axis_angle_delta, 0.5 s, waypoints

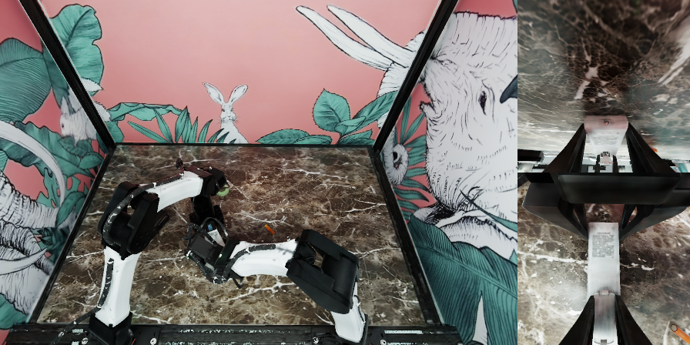R 222 61 38, 46 19 -87, 37 -93 0, 23. L 314 99 19, -24 -9 -97, 38 -93 -1, 48. Camera -122 -56 882, 63 0 -77, 0 -100 1

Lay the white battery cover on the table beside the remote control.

right position: 2.8 -2.7 1.9; rotation: 0.97 -0.16 -0.15 2.0; gripper: 1.8
left position: 0.1 0.0 -0.3; rotation: 0.17 -0.86 -0.48 1.3; gripper: 3.7
